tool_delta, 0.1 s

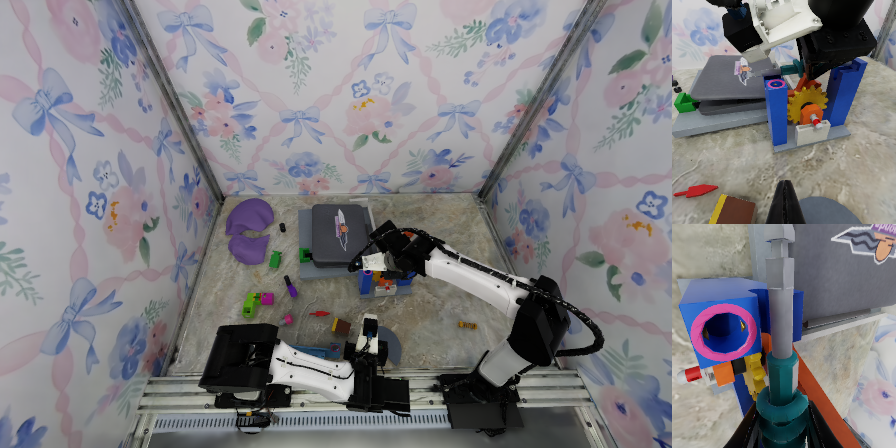R 154 739 440, -5 87 49, -9 -49 87, 31. L 81 742 248, 15 27 95, 99 1 -16, 0. Camera 900, 0 78 62, 100 0 0

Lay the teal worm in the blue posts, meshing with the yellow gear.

R497499503499498500487 L500500500500500500500
